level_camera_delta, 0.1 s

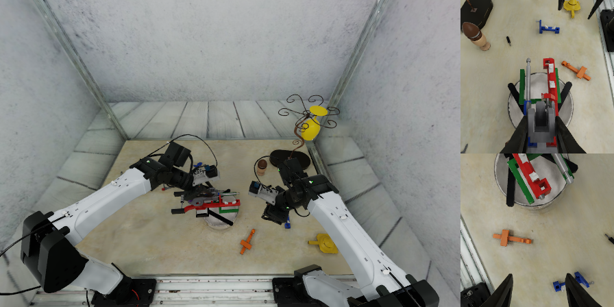R 131 613 273, -38 91 16, 41 2 91, 56. L -72 585 331, 71 70 5, 8 -1 -100, 24. Camera 792, 0 75 66, 100 0 0

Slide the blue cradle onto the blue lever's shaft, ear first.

R549524481501553496499 L500500500500500500476
